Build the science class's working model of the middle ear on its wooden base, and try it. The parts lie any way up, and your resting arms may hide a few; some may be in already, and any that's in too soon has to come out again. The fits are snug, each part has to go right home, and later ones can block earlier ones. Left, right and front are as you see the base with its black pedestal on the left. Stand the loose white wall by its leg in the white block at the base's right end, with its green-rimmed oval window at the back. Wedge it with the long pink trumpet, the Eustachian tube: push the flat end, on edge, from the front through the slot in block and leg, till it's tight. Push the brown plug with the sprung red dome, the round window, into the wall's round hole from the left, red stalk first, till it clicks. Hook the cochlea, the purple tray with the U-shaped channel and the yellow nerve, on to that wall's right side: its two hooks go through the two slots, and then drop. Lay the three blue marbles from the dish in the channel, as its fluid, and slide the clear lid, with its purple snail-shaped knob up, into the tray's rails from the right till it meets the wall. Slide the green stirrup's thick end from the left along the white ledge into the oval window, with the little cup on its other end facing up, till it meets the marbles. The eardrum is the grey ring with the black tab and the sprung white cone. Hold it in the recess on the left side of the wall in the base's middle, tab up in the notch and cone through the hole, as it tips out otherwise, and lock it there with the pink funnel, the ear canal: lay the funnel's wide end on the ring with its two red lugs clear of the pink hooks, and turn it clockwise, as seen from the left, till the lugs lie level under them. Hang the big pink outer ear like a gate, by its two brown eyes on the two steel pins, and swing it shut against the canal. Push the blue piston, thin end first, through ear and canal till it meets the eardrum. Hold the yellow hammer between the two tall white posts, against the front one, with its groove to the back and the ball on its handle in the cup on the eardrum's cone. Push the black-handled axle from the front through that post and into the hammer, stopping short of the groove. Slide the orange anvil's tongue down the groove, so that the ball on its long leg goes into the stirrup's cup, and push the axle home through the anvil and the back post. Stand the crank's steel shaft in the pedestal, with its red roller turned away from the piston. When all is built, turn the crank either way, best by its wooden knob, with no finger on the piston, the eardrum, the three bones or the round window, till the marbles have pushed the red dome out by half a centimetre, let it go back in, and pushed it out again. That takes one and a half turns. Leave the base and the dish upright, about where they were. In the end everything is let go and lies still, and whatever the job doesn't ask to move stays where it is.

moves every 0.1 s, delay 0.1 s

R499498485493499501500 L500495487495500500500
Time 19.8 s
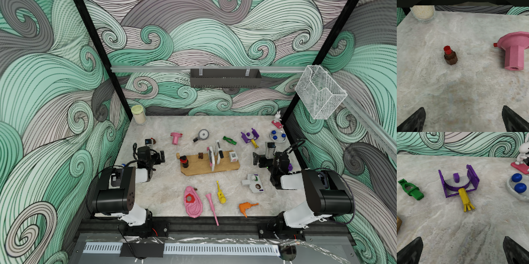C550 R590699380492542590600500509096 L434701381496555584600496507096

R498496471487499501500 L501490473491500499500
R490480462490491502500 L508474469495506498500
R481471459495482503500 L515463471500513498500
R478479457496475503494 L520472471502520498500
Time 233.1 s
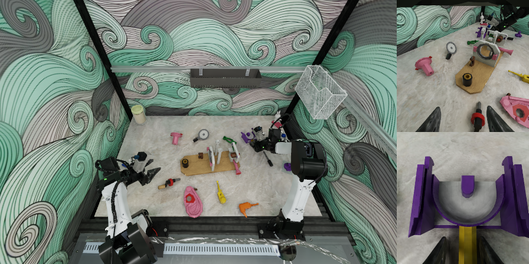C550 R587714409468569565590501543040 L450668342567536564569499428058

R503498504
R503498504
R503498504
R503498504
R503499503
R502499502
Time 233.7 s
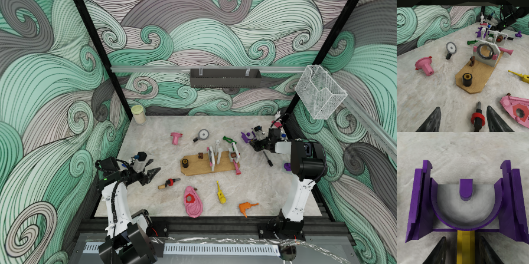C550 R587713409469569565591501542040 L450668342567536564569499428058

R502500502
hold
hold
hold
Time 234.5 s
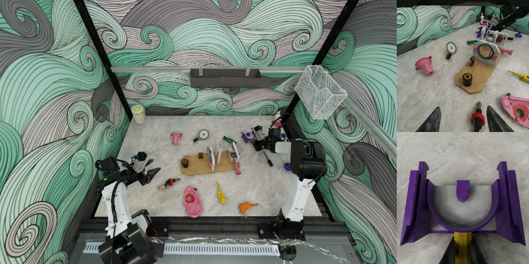C550 R588713410470569566591500542017 L450668342567536564569499428058

R499500499500500500483
R499499499500500500483
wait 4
R499491499
R499482498
R499473499
R499465499
R499471495498494496490
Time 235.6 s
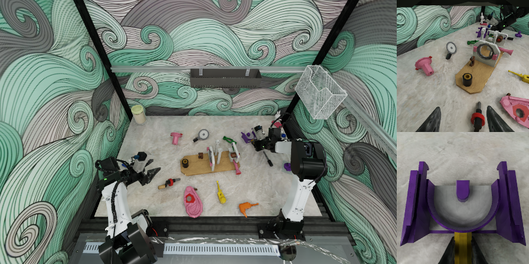C550 R588713409470571564591501541018 L450668342567536564569499428058

R498479491496487492490
R498481490495481489490
R497481487494476488490
R496472489495474489490
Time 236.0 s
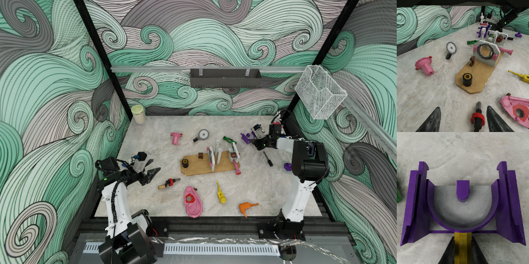C550 R588709407469578555585497552018 L450668342567536564569499428058

R494468489496472491490
R493463487496471493490
R493462484496471494490
R493461480496471495490
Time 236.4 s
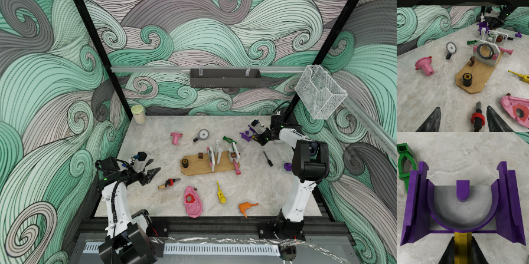C550 R587699408466581548572489569018 L450668342567536564569499428058

R493462477495471496490
R492464472495470497490
R491466469495470498490
R490471464495470500490
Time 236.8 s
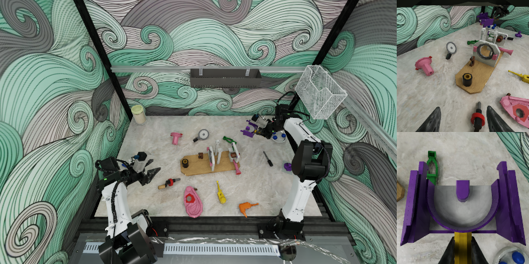C550 R586683406462584539547482586018 L450668342567536564569499428058

R489474463495471501490
R488482462494471502490
R487487463494471503490
R486499464494471505490
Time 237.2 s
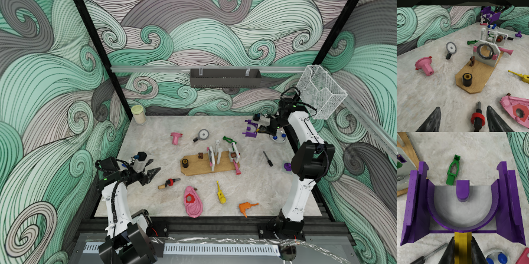C550 R585676400457585530526480595018 L450668342567536564569499428058

R486508465494472506490
R485521464491475508490
R483529465488478510490
R485524470489484510490
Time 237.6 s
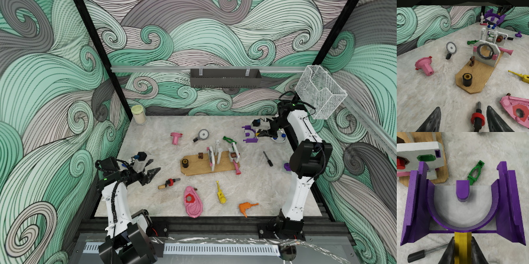C550 R582679394452586516502482598018 L450668342567536564569499428058

R486526469487487510490
R486523470488490510490
R486522470487491510490
R487518473488493510490
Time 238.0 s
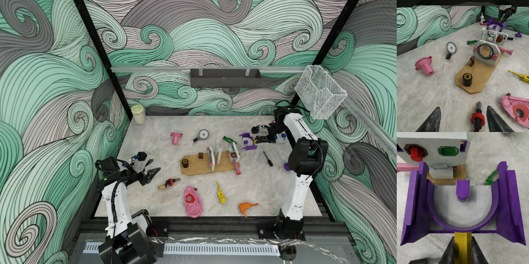C550 R580689388448585503489490599018 L450668342567536564569499428058

R488514476489495509490
R487510477490496509490
R487508479491496509490
R487506481492496508490
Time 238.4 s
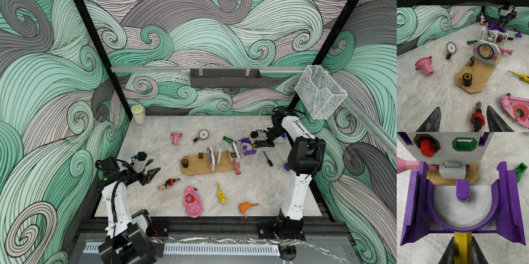C550 R580693385446584497486495599018 L450668342567536564569499428058

R485503483492497508490
R483501483493498508490
R482499484493499507490
R482498484493499507490
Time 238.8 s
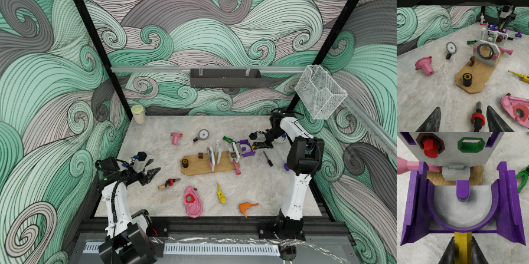C550 R577696384445584494483496599018 L450668342567536564569499428058

R485494486494500507490
R489493487494501507490
R491492486493501507490
R492491486493501507490
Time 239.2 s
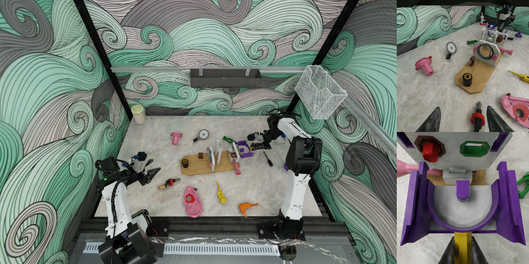C550 R576697384445583494482495598018 L450668342567536564569499428058

R492491486493501507490
R492491486493501507490
R493492486493501506490
R494493487494501505490
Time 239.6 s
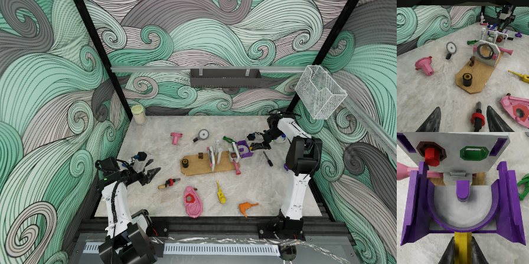C550 R574696383442581493483497598018 L450668342567536564569499428058

R497495490496500502490
R499497493
R500497497
R501497499
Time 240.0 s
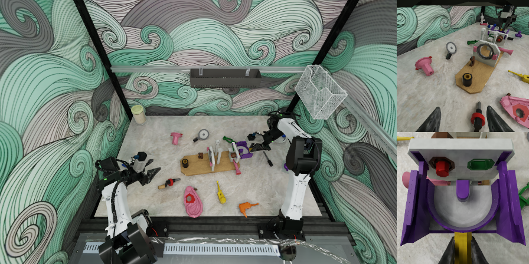C550 R573695380440579490483500599018 L450668342567536564569499428058

R501498500
R501498501
R501498501
R501498501
R501498501
hold
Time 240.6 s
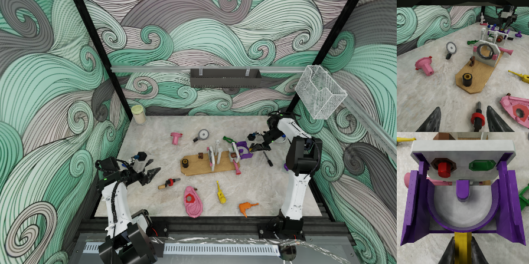C550 R573694380440579490483501599018 L450668342567536564569499428058

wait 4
R500501501
R499501500
R498501500
R497500500500501500490
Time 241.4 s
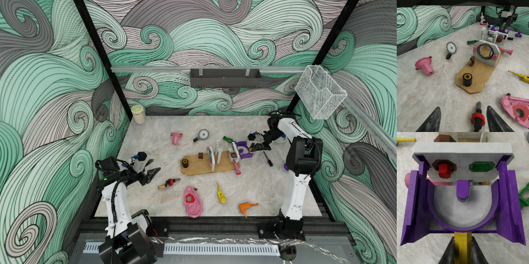C550 R573694380440579490483500599018 L450668342567536564569499428058

R496500500
R495499500
R495499500
R494499501
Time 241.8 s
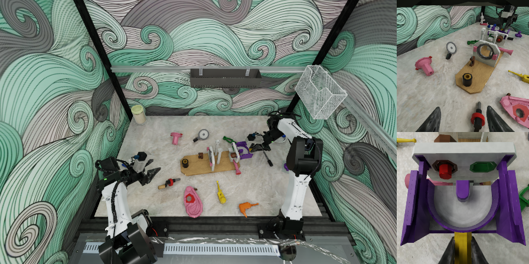C550 R573694380440580490484500599018 L450668342567536564569499428058

R495499500
R496499500
R497499500
R497500500
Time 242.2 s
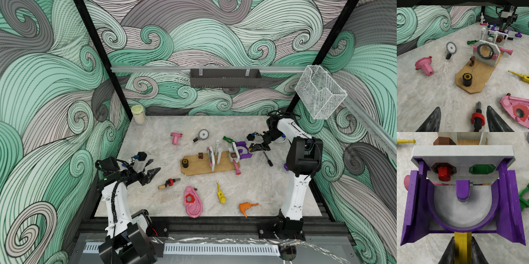C550 R572694380440580490484500599018 L450668342567536564569499428058

R497499500
R497499500
R498500500
hold
hold
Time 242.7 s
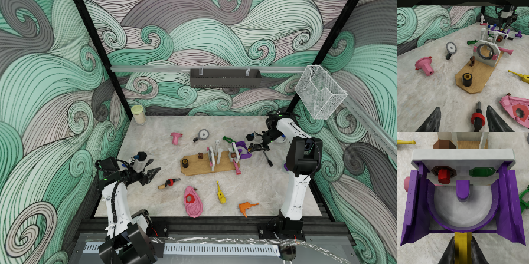C550 R571694380440580490484500599018 L450668342567536564569499428058

hold
R496500500
R493500499
R491500499
R491500499
R492501499
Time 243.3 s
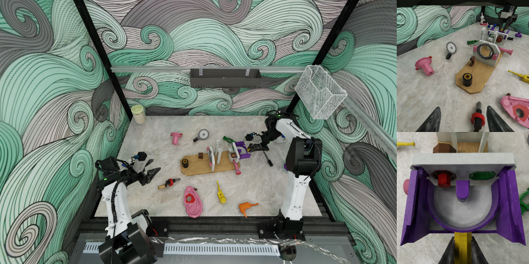C550 R569694379441580490484500599018 L450668342567536564569499428058

R496502500
R498502500
R499502500
R500503501
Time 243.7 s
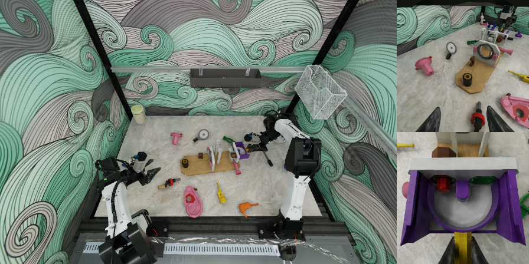C550 R569695379441580490484500599018 L450668342567536564569499428058

R500503501
R500503501
R500503501
R500503501
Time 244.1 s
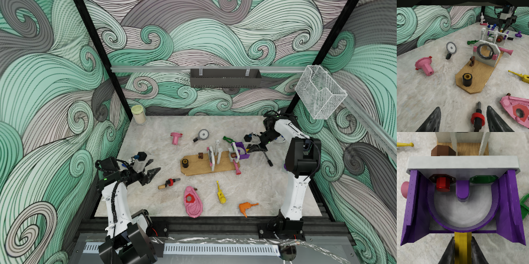C550 R569695379441580490484500599018 L450668342567536564569499428058

R500503501
R500503500
R500502501
R500502501
R500502501
R500502501
R500502501
R500502501
R500502501
R500502501
hold
R500502501500500499528
R500502500500500499528
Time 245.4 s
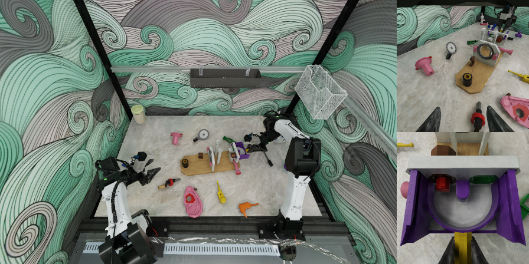C550 R569695379440580491484500599022 L450668342567536564569499428058

R500502500500500500522
R501502499
R501502498
R501502498
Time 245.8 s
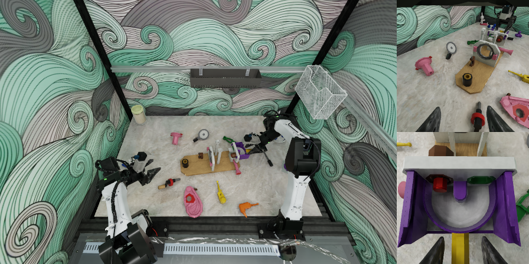C550 R568695380440580491485499599045 L450668342567536564569499428058

R501502498
R501502498
R501501498
R500501498
R500501498
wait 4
R508492498498501499500
R515483498497501499500
R520474502499500499500
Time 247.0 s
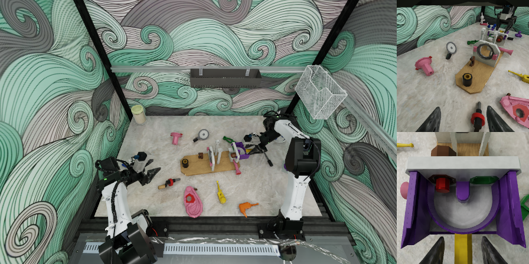C550 R569695379440579490485501599045 L450668342567536564569499428058

R525470507502500499500
R523478507497507497500
R518486505491513494500
R516492507488519492500
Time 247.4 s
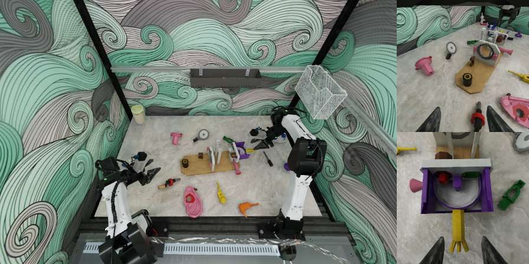C550 R576685382440580494490500600045 L450668342567536564569499428058

R518494511488523491500
R520495513489525490500
R522496515490526490500
R523498516490527490500
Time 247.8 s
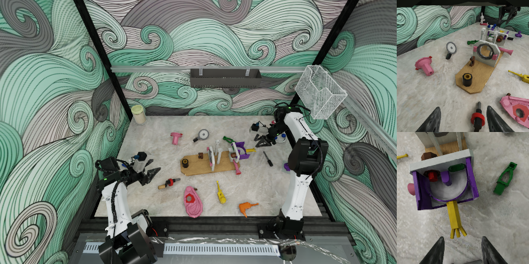C550 R579683384445583497509509599045 L450668342567536564569499428058

R522500517490527490500
R523502518491527491500
R523503518492527491500
R523504518493527492500
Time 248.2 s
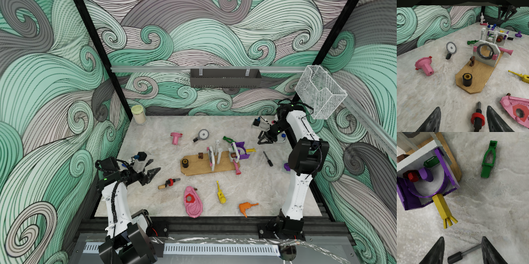C550 R585683388452588502536518591045 L450668342567536564569499428058

R524505520494527492500
R524506522496527492500
R525507524497528492500
R525507524497528492500
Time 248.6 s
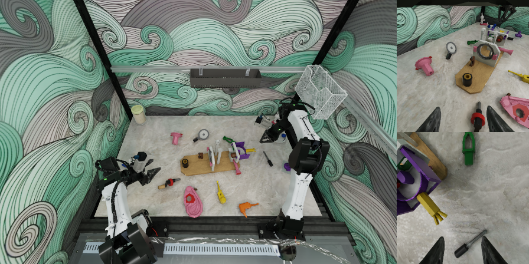C550 R590684391458591505559523578045 L450668342567536564569499428058

R525508526498528492500
R525509526499528492500
R526509526499528492500
R526509527500529493500
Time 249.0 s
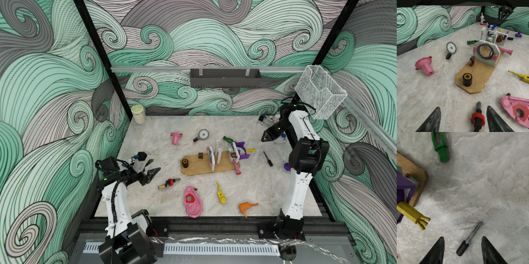C550 R594687394464593508575524561045 L450668342567536564569499428058

R527510527500529493500
R527510527501529493496
R527509527502529493500
R528508527503529494500
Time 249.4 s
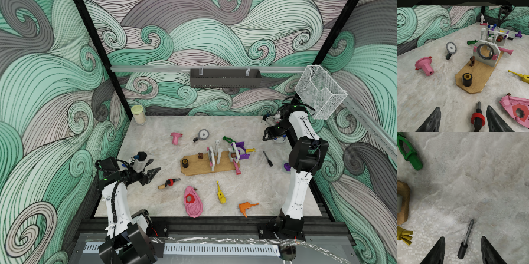C550 R599691397471595511590523538042 L450668342567536564569499428058

R528508527503529494500
R528510526503530494500
R528511526503530494500
R528510526504530494500
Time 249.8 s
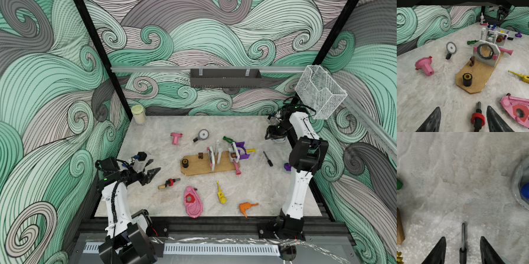C550 R605694401478596515597520513041 L450668342567536564569499428058

R528510524504530495500
R529511523504530495500
R529511522504530495500
R529511522504530496500
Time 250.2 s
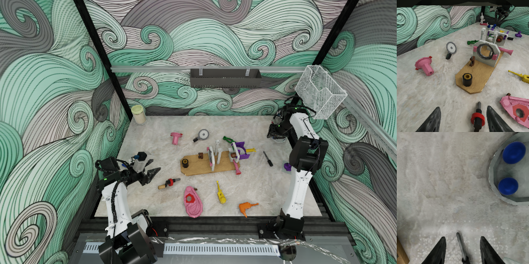C550 R611696405486597520597517483041 L450668342567536564569499428058

R529510522505529496500
R529508522506529496500
R528505522507527495500
R524503520506522495500
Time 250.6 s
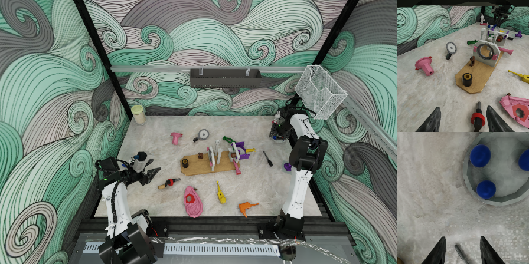C550 R616699408492597523589517459041 L450668342567536564569499428058

R522503519506518495500
R521503518506515495500
R522500519507514494500
R521497519508512494500
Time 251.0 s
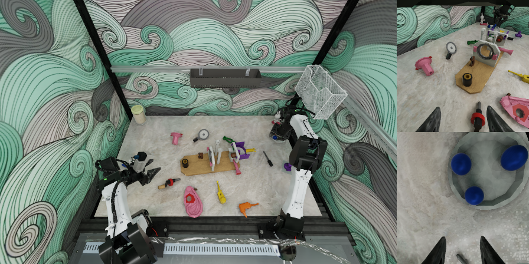C550 R619701409496597523583516447041 L450668342567536564569499428058

R521496519508512494500
R521496519508511494500
R520497517507510494500
R518497516507507494500
